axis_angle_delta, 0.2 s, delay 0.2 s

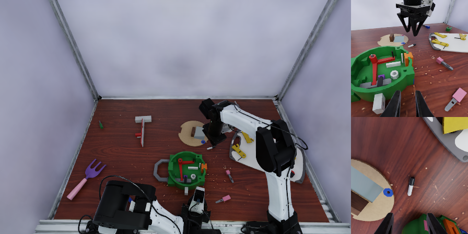R 375 -107 77, 10 -1 -99, -89 -45 -8, 42. L 123 -29 80, 94 -25 -24, -26 -97 0, 22. Camera -155 47 862, 66 2 -75, 1 -100 -2

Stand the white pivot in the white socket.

right position: 0.5 -1.1 -2.1; rotation: -0.03 0.48 -0.88 9.1; gripper: 4.1
left position: 0.0 0.0 0.0; gripper: 2.2
